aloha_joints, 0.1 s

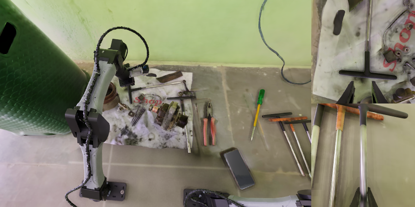R joints -77 144 119 -47 -41 -84, 233 -730 32, 69 -7 -72, 15 -96 23, 10. L joints -4 139 135 -75 13 67, 507 156 99, 17 -23 -96, -95 -31 -9, 28. Camera 148 2 756, 35 4 -93, 8 -100 -1
[-0.074, 2.424, 2.356, -1.317, 0.218, 1.175, 0.30, -1.335, 2.507, 2.075, -0.828, -0.718, -1.463, 0.11]

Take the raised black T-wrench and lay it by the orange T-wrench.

[-0.068, 2.439, 2.370, -1.360, 0.236, 1.187, 0.30, -1.331, 2.518, 2.066, -0.867, -0.700, -1.455, 0.00]
